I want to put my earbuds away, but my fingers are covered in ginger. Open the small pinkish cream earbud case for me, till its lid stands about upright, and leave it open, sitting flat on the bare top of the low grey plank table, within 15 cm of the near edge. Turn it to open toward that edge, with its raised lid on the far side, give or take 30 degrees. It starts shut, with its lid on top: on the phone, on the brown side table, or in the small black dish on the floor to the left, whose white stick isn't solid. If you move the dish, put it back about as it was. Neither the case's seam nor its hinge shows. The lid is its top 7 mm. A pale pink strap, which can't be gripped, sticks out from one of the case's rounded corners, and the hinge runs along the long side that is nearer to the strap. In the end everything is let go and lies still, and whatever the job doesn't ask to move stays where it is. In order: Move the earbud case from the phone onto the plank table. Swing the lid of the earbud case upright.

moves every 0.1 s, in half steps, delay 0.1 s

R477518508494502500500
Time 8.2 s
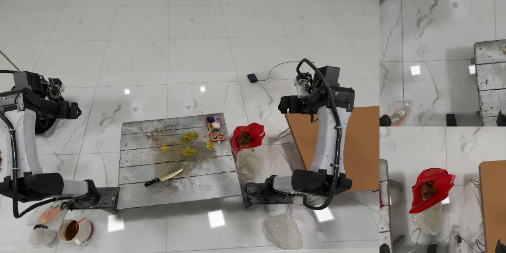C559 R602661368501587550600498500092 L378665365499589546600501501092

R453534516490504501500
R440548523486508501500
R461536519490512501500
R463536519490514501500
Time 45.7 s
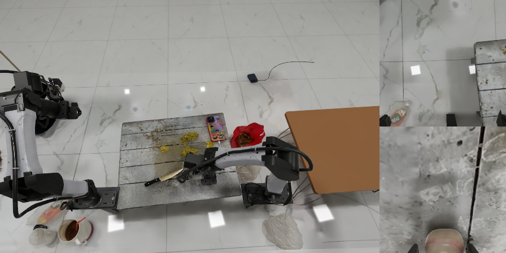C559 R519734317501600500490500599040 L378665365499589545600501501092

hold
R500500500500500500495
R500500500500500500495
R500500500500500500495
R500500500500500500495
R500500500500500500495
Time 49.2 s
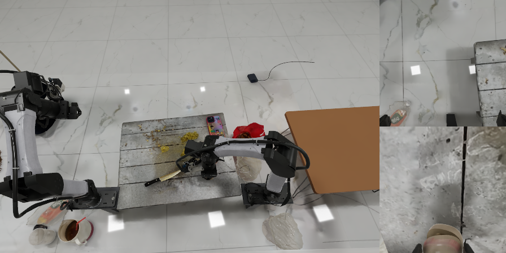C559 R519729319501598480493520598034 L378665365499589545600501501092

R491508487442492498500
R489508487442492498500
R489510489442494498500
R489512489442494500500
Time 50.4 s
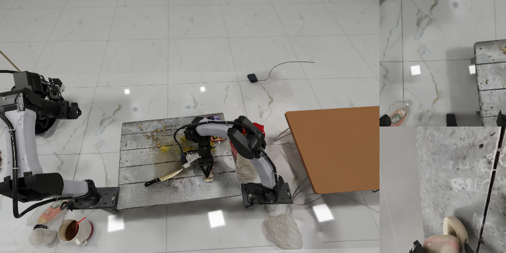C559 R518728319507568427492574567034 L378665365499589545600501501092

R501514492494500496500
R502510494496500496500
R502504496
hold
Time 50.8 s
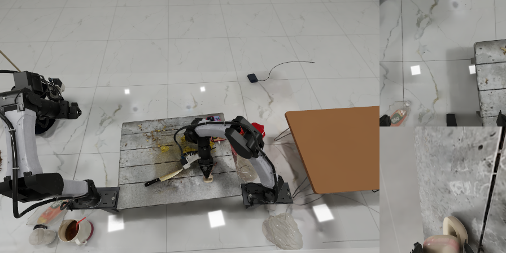C559 R518730318508565425493576565034 L378665365499589545600501501092

hold
R504496496500500496517
R504490496498500496517
R504494496514500497509
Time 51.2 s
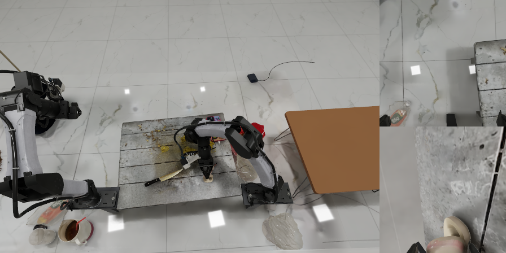C559 R518730318508565424493576564046 L378665365499589545600501501092

R500498498528500502500
R506498496544500503500
R512486495552500500500
R514484499558502500500
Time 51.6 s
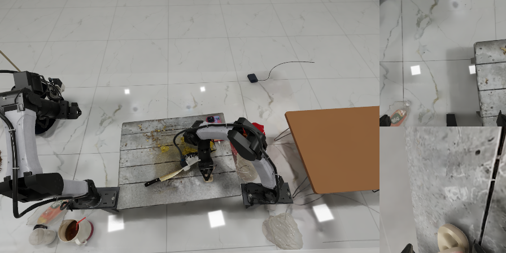C559 R518731317506574433490568573050 L378665365499589545600501501092

R518492503558504498500
R520498504560506495500
R521500508560508495500
R521498512560510497500
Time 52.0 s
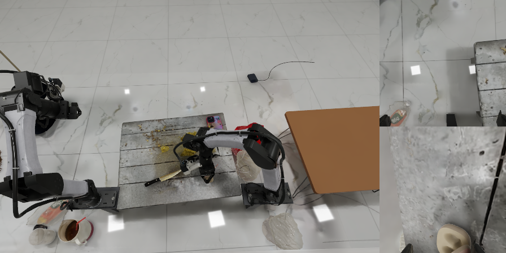C559 R518731316504589455487545588050 L378665365499589545600501501092

R519498519562510499500
R518498523562510499492
R516500527564510501492
R516498531564512503490
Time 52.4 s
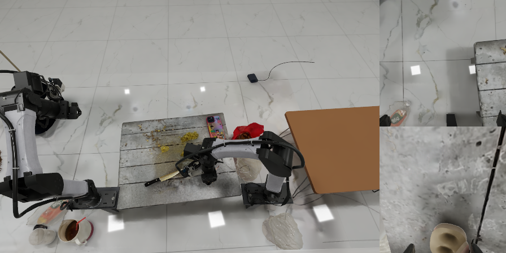C559 R519732315503598481485519597045 L378665365499589545600501501092

R517496533564512503494
R513492533550512502490
R508490531534512503493
R506492530522510504489
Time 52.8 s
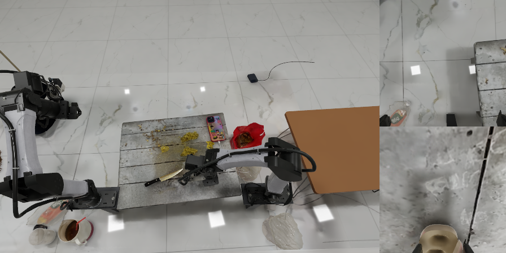C559 R521733317502600504485496599032 L378665365499589545600501501092

R504494524516508505492
R504494520504506504489
R503494518496506502493
R501494514484506501491
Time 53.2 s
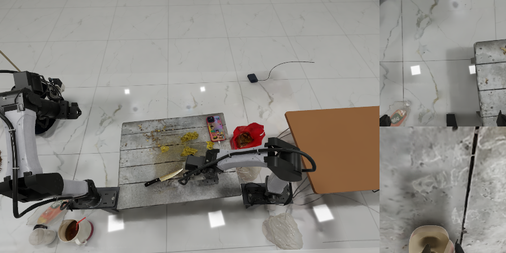C559 R521734318503600507487494599018 L378665365499589545600501501092

R497494514476504502494
R491494511482502503495
R487494507490498505500
R486490505496498504500
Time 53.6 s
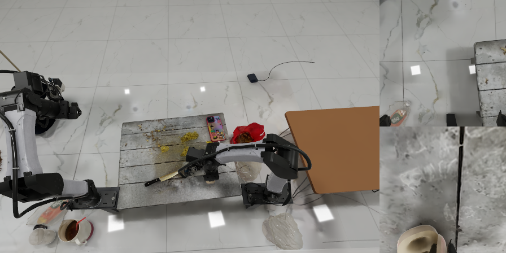C559 R522734320504600496490504599008 L378665365499589545600501501092

R488488507
R491488509
R491490511504502506500
R489490511504502506500
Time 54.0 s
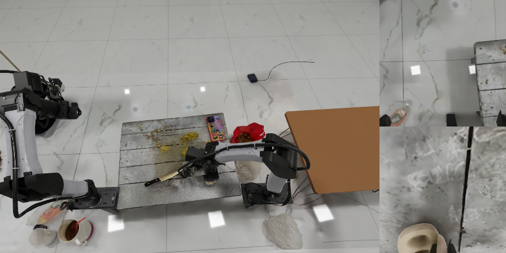C559 R522734319504600494489507599008 L378665365499589545600501501092

R491490511504502506500
R491490511504502504500
R491490511504502504500
R491490509504502504500
R496494506
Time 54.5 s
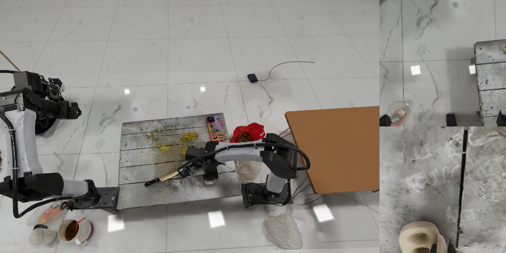C559 R521734320503600494489506599008 L378665365499589545600501501092

R498496506
R500496504
R500496504
R500496502
R500496502
R498496502
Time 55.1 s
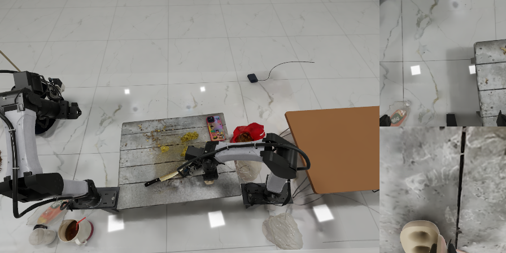C559 R521733320503600494489506599008 L378665365499589545600501501092

R498496502
hold
hold
hold
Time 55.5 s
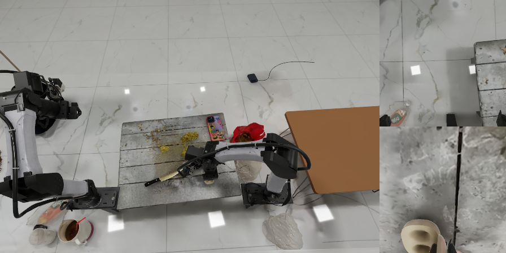C559 R521733320503600495489505599008 L378665365499589545600501501092

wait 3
R500500498500500500525
R500500498500500500525
R500500498500500500513
hold
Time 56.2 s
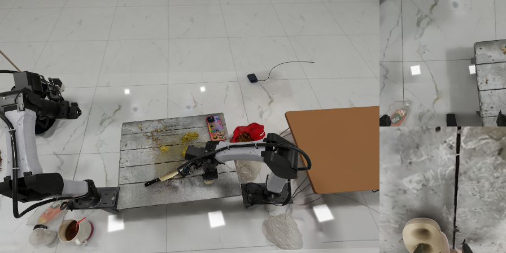C559 R521733321502600495490505599032 L378665365499589545600501501092

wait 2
R502462500
R502422500
R492390503
R486382503501498508500
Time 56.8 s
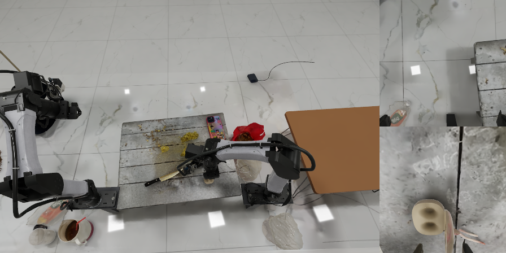C559 R522725320505600495490506599032 L378665365499589545600501501092

R490428503500498506500
R494474502
hold
R504508500
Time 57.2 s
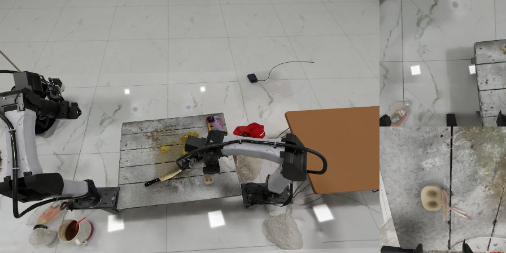C559 R520712321500600496490504599032 L378665365499589545600501501092

R504508500
R504508500
R504506500
R504506500
R502506500
R502506500
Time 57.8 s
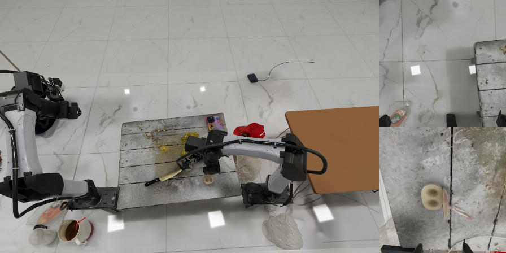C559 R520712321501600496490504599032 L378665365499589545600501501092

R502506498
R502506498
R502506498
R502504498
hold
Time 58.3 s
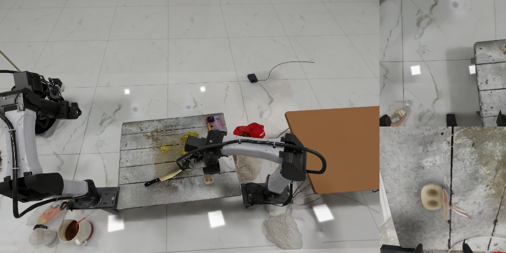C559 R520712321501600496489504599032 L378665365499589545600501501092

hold
hold
hold
hold
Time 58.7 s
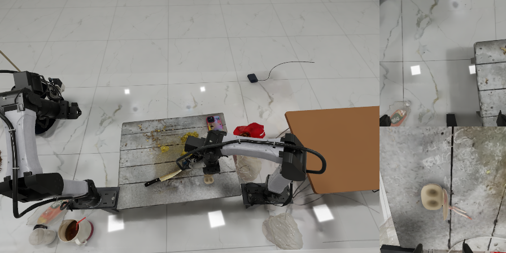C559 R520713321501600496489504599032 L378665365499589545600501501092

hold
hold
hold
hold
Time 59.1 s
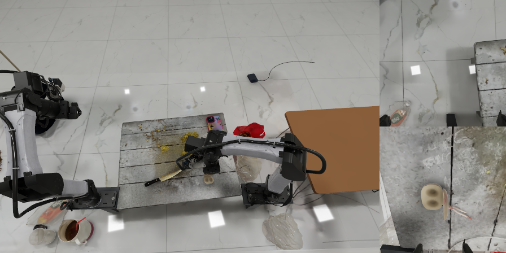C559 R520713321501600496489504599032 L378665365499589545600501501092

hold
hold
hold
hold
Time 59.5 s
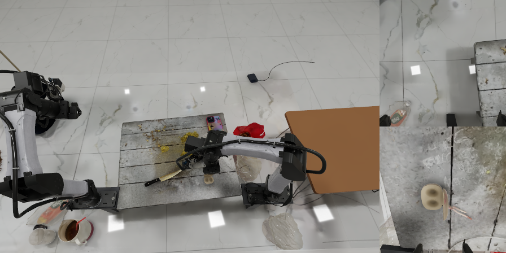C559 R520713321501600496489504599032 L378665365499589545600501501092

done
